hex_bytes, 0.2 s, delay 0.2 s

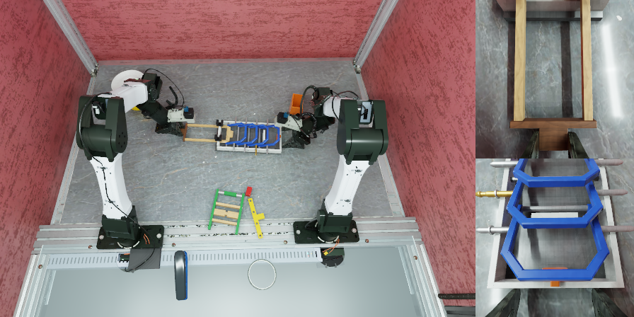R 178 892 546, -64 77 4, 6 0 100, 70. L -207 883 569, 49 87 -4, -6 -1 -100, 26. Camera 917, 0 89 46, 100 0 0

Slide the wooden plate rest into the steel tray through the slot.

8008008008008008004B08258098187FF7FF810C33
